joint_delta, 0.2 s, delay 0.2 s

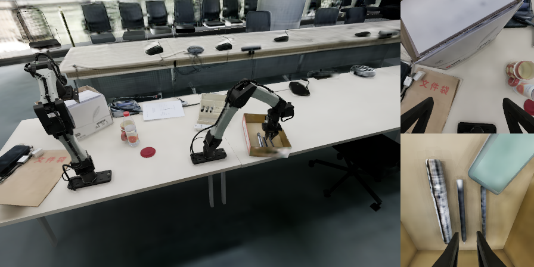R joints -88 115 86 -60 0 -71, 11 -688 53, 0 -1 -100, -30 -95 1, 24. L joints 14 78 99 -84 5 11, 276 361 310, 45 2 -89, 3 -100 -1, 94. Camera -793 -48 849, 75 -20 -63, -26 -96 0

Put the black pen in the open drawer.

R505517449565502499499
